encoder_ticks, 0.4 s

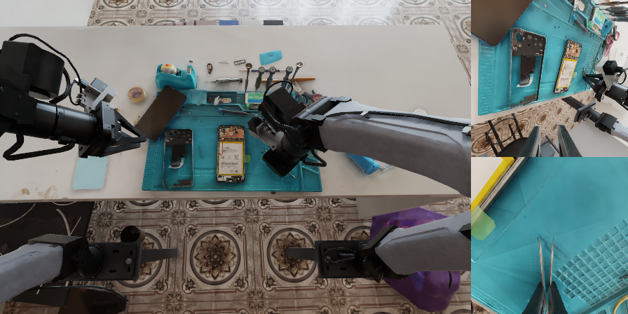R joints 37 96 54 -41 0 -7, 232 -128 14, 8 7 -99, 69 -72 0, 6. L joints -6 73 55 -58 38 -26, 235 187 146, 13 -63 -77, 22 -74 64, 20. Camera 29 -11 585, 36 -1 -93, -1 -100 1
2467,3136,2660,1580,2051,1968,6,1980,2876,2676,1393,2484,1756,20

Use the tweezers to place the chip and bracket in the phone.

2469,3132,2659,1582,2053,1969,17,1980,2876,2676,1393,2484,1756,20
